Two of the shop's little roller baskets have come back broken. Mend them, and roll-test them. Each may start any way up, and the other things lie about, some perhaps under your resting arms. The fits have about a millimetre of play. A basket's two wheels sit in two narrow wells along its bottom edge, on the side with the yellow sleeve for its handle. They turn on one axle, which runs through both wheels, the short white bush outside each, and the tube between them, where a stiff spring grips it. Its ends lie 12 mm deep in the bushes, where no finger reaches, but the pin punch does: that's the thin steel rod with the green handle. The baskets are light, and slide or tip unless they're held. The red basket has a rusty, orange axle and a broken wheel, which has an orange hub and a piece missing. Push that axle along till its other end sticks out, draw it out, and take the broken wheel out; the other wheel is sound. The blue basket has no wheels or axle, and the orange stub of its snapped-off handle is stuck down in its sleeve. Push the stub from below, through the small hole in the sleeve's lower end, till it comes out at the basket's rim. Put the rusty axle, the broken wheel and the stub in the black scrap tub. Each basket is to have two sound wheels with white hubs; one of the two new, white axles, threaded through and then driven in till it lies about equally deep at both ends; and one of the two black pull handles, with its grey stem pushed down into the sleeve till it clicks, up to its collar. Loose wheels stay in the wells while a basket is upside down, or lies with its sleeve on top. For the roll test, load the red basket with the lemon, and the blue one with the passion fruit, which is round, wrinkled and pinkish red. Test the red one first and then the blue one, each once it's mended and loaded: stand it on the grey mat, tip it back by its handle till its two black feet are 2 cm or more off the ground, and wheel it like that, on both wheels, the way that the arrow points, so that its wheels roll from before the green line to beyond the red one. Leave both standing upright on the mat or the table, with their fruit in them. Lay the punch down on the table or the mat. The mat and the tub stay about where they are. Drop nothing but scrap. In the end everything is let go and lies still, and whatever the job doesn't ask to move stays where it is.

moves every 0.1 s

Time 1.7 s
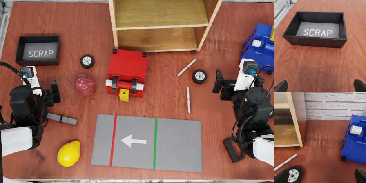C568 R575680343504529596600498496094 L415700340484551585599505516094

R500490498498500500500
R500480497495500500500
R500471494489499500500 L500487500
R500464493485498501500 L500475500
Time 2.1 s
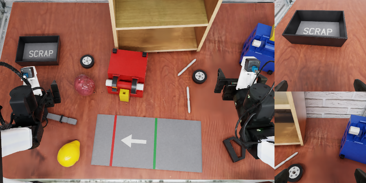C568 R575675342504534594600498497094 L415700339484552584599505516094

R500474490481498501500 L500459499498500499500
R501491484476498500500 L500449500497500499500
R501504482475499500500 L501456497493500498500
R502500479474499500500 L502468487483500497500
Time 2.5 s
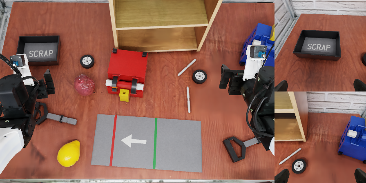C568 R575668341502548588600497500094 L414684341483549586599505516094

R502490479474499501500 L503477478475500495500
R502482479474498501500 L504476473471500494500
R502483477473498501500 L505474469470500493500
R501492474470498501500 L505477466468501492500
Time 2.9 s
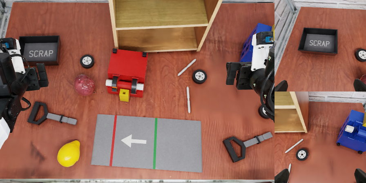C568 R575660338500567574600498502094 L415668339485566573599505515094

R501497472469498500500 L505482464468501492500
R501500475476498500500 L505494468473500493500
R501499475479498500500 L506501469475500494500
R502498476481498500500 L506501470477500494500
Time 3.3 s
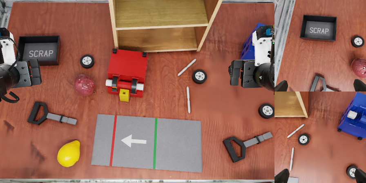C568 R575658334499582558600498503094 L415662333489581557599504514094

R501494482483499500500 L505493476481500494500
R501493485486499500500 L504489481485500495500
R501496485489499500500 L503494483487500496500
R501496486490499500500 L503497484489500496500
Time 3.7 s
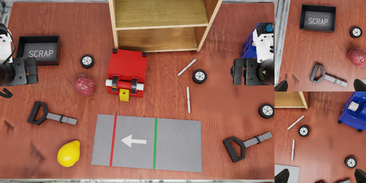C568 R576656331499588548600499504094 L416658329491588547599503513094

R501495488491499500500 L503497486490500496500
R501494491492499500500 L503495488491500496500
R501494491492499500500 L502493490492500497500
R502495490492499500500 L502493489492500497500
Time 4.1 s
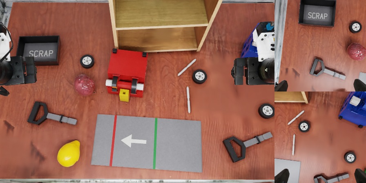C568 R576655330499591542600499505094 L416656328493591541599502513094

R502495491494499500500 L502496490493500497500
R501497492495500500500 L502498491494500497500
R501498493497500500500 L502501493495500498500
R500497495 L502501494497500498500
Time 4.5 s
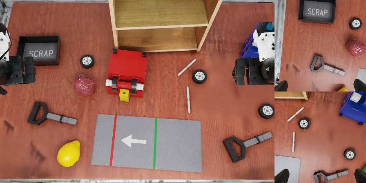C568 R576655329499592539600499505094 L416655326493592538599502513094

R500497496 L502500496
R500497496 L501499496
R500497497 L501499497
R500497498 L501499498
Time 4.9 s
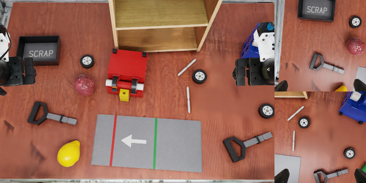C568 R576654328499592539600499505094 L417655325494593536599501513094

hold
hold
hold
hold
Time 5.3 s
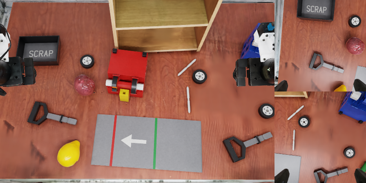C568 R576654328499592538600499505094 L417655325495593536599501513094

hold
R492500495501496499500
R483500489503493497500
R472501482504488494500
R465502476506485491500
R473501480507488491500
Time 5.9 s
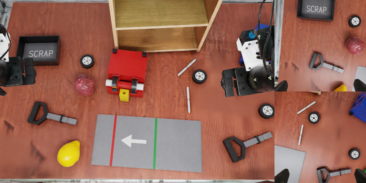C568 R565655322497592539598495520094 L417655325495593536599501513094

R474503484509489490460
R473505488509489490460
R477506491508491491463
R476506494509491491482
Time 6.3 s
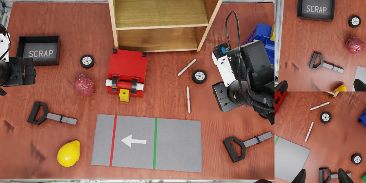C568 R555656317497590544592486535043 L417655325495593536599501513094

R474507495511490490491
R477505496510491492500
R476506498510491492500
R474506501511490492500
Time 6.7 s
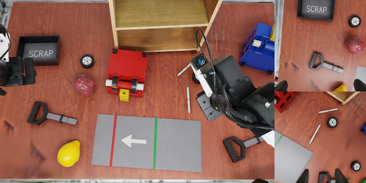C568 R546658314498588548586477546038 L417655325495593536599501513094

R477507501510491492500
R473511502509490491500
R471514505510489489500
R475514505509490490500
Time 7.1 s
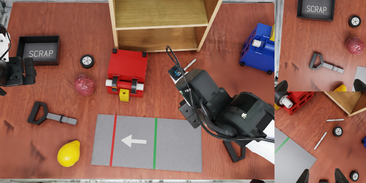C568 R534661312496584554576467557038 L417655325495593536599501513094

R473516507509489490500
R471515509511488490500
R474513508510489491500
R471516509510488490500
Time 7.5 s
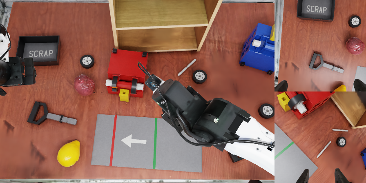C568 R524666313495581558564458564038 L417655325495593536599501513094

R470516512511487490500
R473514511510488491500
R471516512510487491500
R469517514510486491500
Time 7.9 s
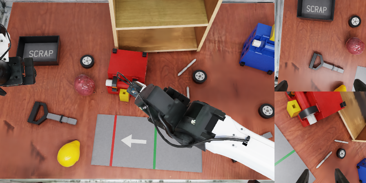C568 R515670316492578562551450570038 L417655325495593536599501513094

R471515513510488491500
R469517514510487491500
R467515517511486491500
R468512518511487493500
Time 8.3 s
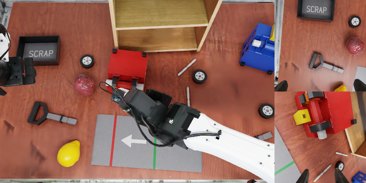C568 R506678318491577564535443574038 L417655325495593536599501513094

R467511520511487494500
R468506521511488495500
R469503521511489496500
R472501519511490497500
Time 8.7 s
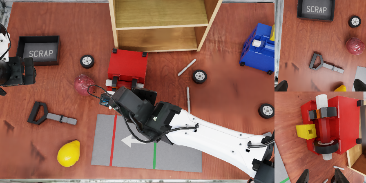C568 R497685323488574566521437575038 L417655325495593536599501513094

R479499515509493498500
R483498513508494499500
R485497512508496499500
R487498511507497499500
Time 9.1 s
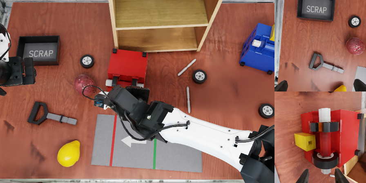C568 R494686326485572567515434574038 L417655325495593536599501513094

R488499510506497499500
R489498510506498499500
R490498509506498500500
R490498510506498500500
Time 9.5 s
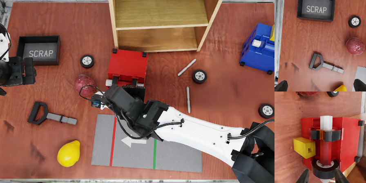C568 R491688327484571568511433573038 L417655325495593536599501513094

R492498508505499500500
R494497507505500500500
R496495506504500501500
R497494505504501501500
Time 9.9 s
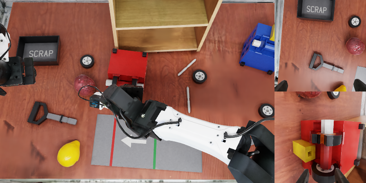C568 R489689328483571568509432573038 L417655325495593536599501513094

R497495505504501501500
R498495505504501501500
R498496504504501501500
R499497503
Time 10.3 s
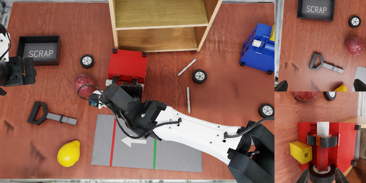C568 R489687329482569570510430571038 L417655325495593536599501513094

hold
hold
R501502499
R501502498
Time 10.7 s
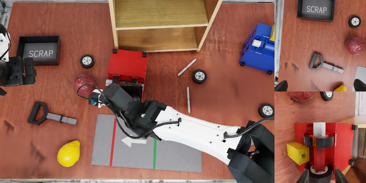C568 R489687330483568572511429570038 L417655325495593536599501513094

R501503498
R501503498
R501503498
R501503498
R501503498
R500509503
R499513507
R498516510
R500513509
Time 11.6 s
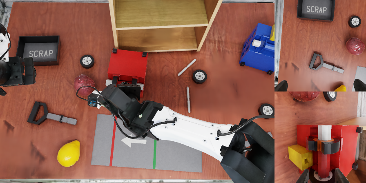C568 R487690330483568571509429570038 L417655325495593536599501513094

R499508509499501501500
R500504511
R500504512
R499505512
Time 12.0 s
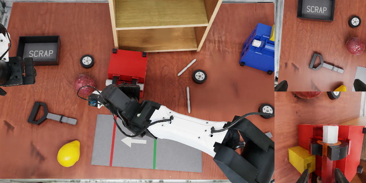C568 R488693332484568571509429570038 L417655325495593536599501513094

R497503512
R496503512499500503500
R497504511
R498503509
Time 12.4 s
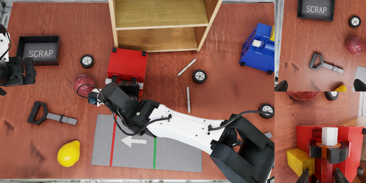C568 R487694334483567572510428569038 L417655325495593536599501513094

R500504507
R500504505
R500504505
R500504505
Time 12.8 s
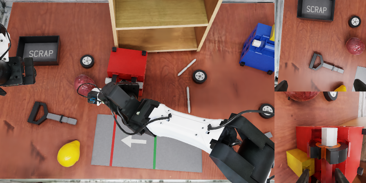C568 R487694334483567572510428569038 L417655325495593536599501513094

R501504504
R501504502
R501502499
R500501497
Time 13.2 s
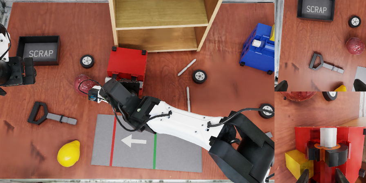C568 R487694336482568571511429570038 L417655325495593536599501513094

R501501497
R501501497
R501501498
R501501498
R501501498
R501501498
R501501499
R502501499
